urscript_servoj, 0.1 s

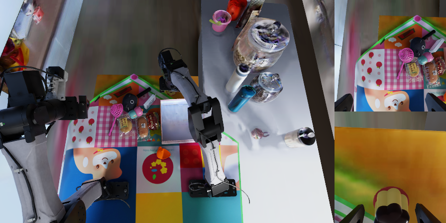R joints 21 133 112 -59 4 20, 462 -66 29, 17 0 -99, 0 -100 0, 66. L joints 12 76 100 -84 8 10, 276 266 310, 50 -2 -87, -1 -100 2, 92. Camera 43 -26 889, 33 -2 -94, -2 -100 1
servoj([0.3624, 2.3261, 1.9578, -1.0344, 0.0723, 0.3453]) # right
rq_move(71) # right
servoj([0.2086, 1.3282, 1.7447, -1.4696, 0.1341, 0.1756]) # left
rq_move(0) # left

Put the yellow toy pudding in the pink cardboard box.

servoj([0.3623, 2.3310, 1.9438, -1.0266, 0.0727, 0.3449]) # right
